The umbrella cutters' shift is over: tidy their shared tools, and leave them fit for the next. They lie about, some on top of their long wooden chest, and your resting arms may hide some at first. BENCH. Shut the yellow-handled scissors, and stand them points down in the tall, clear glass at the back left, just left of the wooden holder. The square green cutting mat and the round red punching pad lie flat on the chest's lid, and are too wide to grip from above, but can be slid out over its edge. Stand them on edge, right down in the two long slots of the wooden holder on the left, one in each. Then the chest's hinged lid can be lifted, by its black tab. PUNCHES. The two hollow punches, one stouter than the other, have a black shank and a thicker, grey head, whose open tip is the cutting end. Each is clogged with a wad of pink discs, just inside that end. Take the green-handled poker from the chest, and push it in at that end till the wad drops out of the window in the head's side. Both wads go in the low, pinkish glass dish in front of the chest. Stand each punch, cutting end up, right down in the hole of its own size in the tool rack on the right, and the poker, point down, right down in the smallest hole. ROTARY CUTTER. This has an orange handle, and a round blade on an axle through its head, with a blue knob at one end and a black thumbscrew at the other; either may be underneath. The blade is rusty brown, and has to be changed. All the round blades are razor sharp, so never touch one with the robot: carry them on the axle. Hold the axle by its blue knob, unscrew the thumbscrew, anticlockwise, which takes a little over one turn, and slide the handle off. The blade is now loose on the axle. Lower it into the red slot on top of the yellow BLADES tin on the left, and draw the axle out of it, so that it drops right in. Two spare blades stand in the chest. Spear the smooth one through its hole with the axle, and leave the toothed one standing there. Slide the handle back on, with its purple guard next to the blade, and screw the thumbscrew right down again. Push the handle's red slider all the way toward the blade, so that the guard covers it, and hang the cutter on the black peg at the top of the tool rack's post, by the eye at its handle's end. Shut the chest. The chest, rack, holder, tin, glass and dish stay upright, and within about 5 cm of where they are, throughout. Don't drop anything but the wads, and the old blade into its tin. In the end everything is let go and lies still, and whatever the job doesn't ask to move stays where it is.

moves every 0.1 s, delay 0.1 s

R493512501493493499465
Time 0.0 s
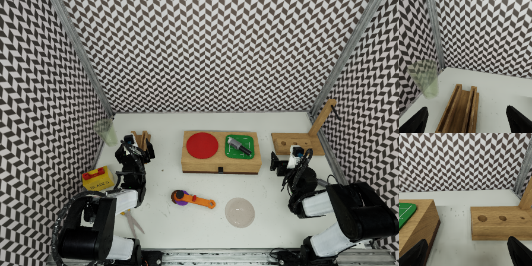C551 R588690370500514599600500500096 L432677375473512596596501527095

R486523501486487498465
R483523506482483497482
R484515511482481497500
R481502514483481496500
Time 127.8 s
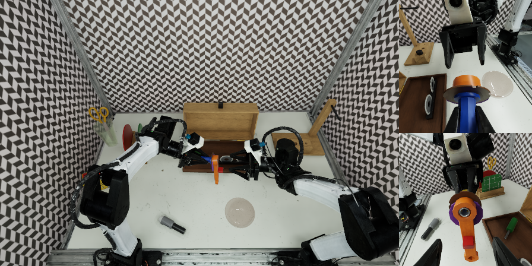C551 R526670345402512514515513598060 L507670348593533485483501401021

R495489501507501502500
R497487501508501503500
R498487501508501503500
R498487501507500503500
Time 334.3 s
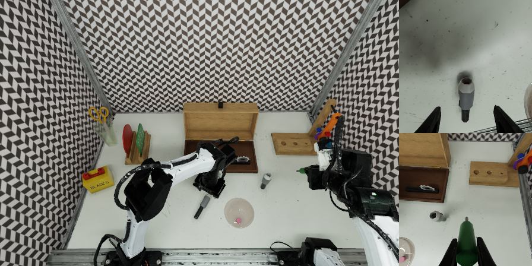C551 R593663334494570571600500508022 L507708332494599491587501451064

L501498501
L501498501
L501498501
L501498501
L501498501
L501498501
L501498501
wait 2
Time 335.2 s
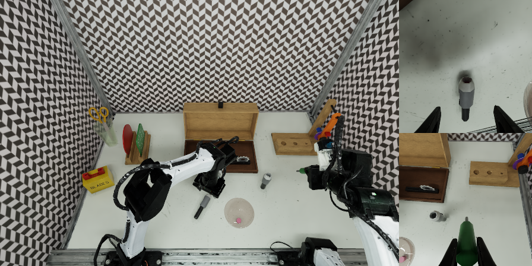C551 R593663334494570571600500508022 L507708332495600492587500451064

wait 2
L504505503501501498491
L507508505503501497491
L505516503502502498494
L500523499
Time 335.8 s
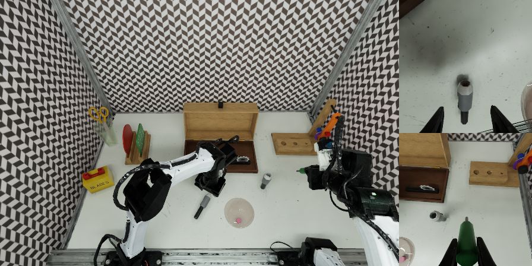C551 R593663334494570571600500508022 L508708333497600494587499451056

L498526496
L497525496499502501500
L498523497
L498523496498502502500
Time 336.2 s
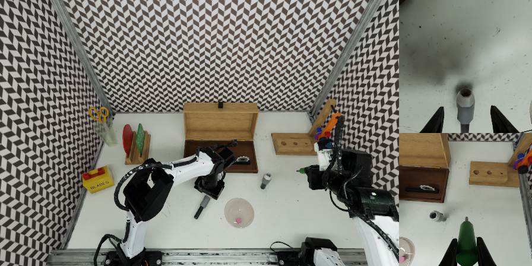C551 R593663334494570571600500508022 L508713333498600494587499450056

L497521495497502503500
L496520495497501503500
L495519494497501504500
L495519493496501504500
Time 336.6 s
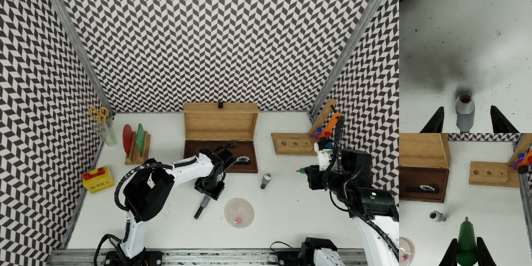C551 R593663334494570571600500508022 L508715333499600495586499449056

L496516494497501504500
L496516494497501504500
L495516494496501504500
L495516494496501504500
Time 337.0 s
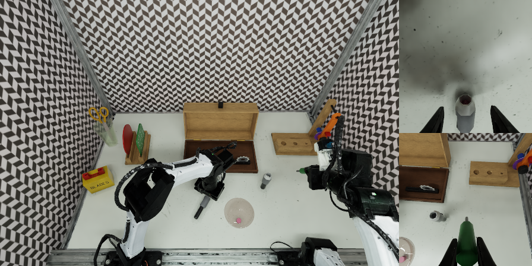C551 R593663334494570571600500508022 L508716333499600495586499449056

L495514494497501504500
L497509496498501502500
L500503498
hold
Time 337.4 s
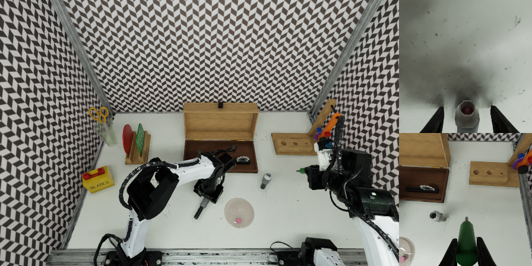C551 R593663334494570571600500508022 L506720331495600492586500449056

hold
hold
hold
L500500500500500500460
L500500500500500500460
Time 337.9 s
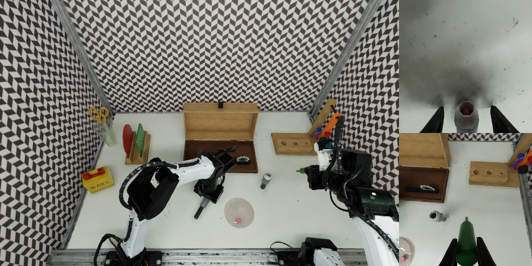C551 R593663334494570571600500508022 L507720331496600492586500449038

L500500500500500500462
L500500500500500500475
L500500500500500500475
L500500500500500500475
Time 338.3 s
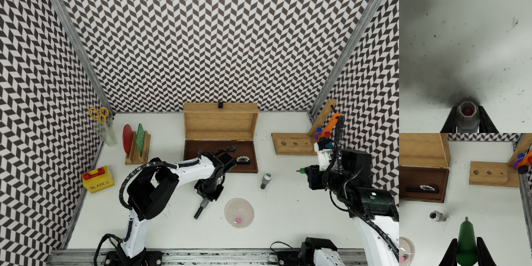C551 R592663334494570571600500508022 L507720331496600492586500449026

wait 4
R494501496497497500490 L497496498499500501490
R488502492493494500490 L494492495498500503490
R475497488491487499490 L498483498499501500490
R466492487489483498490 L503474501502502497490
R455488484487477496490 L514461505508504489490
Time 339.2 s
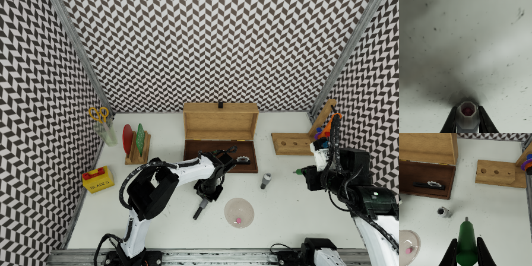C551 R587660333487572568598501517022 L506719330494599491586501448026

R451485481486474495490 L522449508514507482490
R450484476486472493490 L526437503520510474490
R452485471487472492490 L524435498523512470490
R455487466488472491490 L521438492524514468490
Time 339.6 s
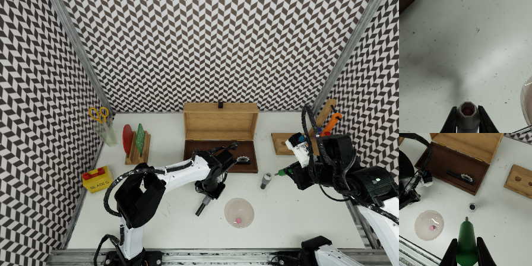C551 R568652328469579554587501549022 L510708330508600503581495442026

R457488463488472489490 L523440491525515467490
R462488462490474489490 L526439492527516465490
R466488464493475490490 L529435492528516463490
R476494470494481491490 L530430492529517461490
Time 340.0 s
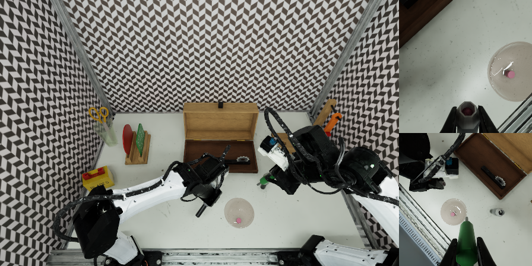C551 R547644317458585532562501578022 L512692323539589522567489427026

R483497476496486492490 L531426492530517459490
R493501484497491493490 L533425492530518459490
R498502490498495494490 L535426491531519459490
R503504496498499495490 L539435491530520461490
